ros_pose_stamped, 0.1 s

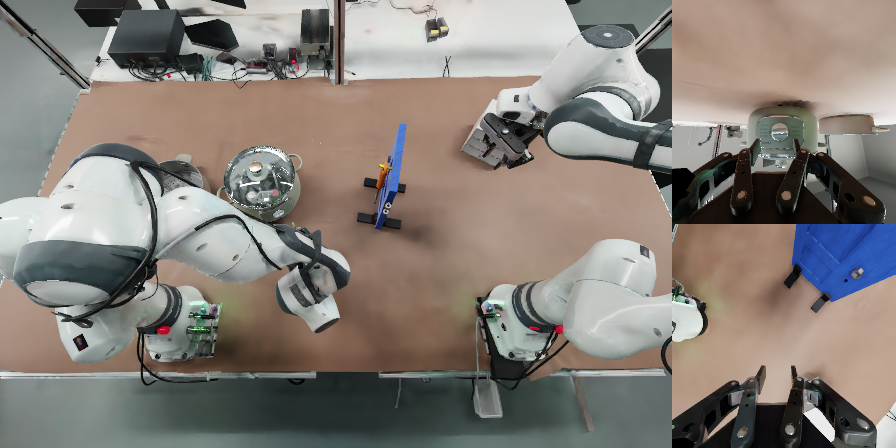R 383 -418 281, 0 0 -100, 86 51 0, 40. L 236 192 107, 83 41 -37, -45 89 -1, 54. Camera -51 22 935, 35 1 -94, 0 -100 -1
right_pose: {position: {x: 0.3827, y: -0.4180, z: 0.2806}, orientation: {x: -0.495, y: -0.869, z: 0.001, w: 0.002}}
right_gripper: {position: 0.0402}
left_pose: {position: {x: 0.2360, y: 0.1923, z: 0.1068}, orientation: {x: -0.194, y: 0.805, z: 0.123, w: 0.547}}
left_gripper: {position: 0.0539}

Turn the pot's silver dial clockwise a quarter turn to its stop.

finished: true
